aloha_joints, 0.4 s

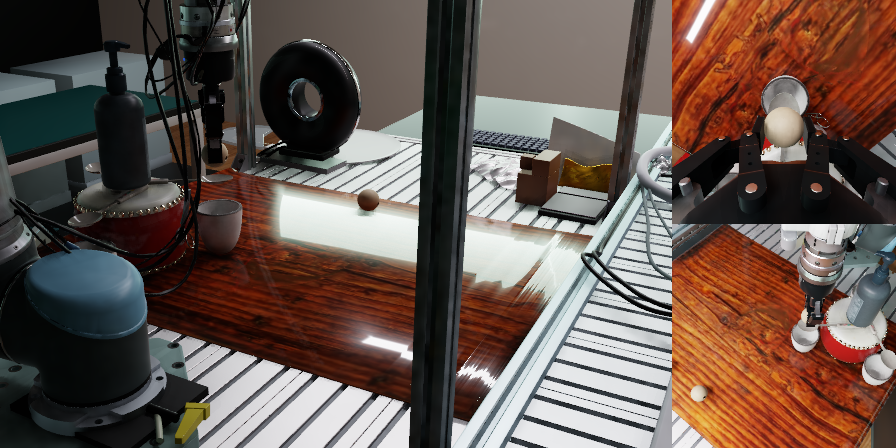R joints 6 -97 100 -94 -91 58, 423 156 165, 0 0 -100, -77 -64 0, 41. Camera -516 -587 507, 81 45 -37, 49 -87 0
[0.113, -1.691, 1.747, -1.642, -1.580, 1.005, 0.47]

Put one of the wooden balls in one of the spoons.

[0.112, -1.690, 1.775, -1.669, -1.579, 1.004, 0.01]
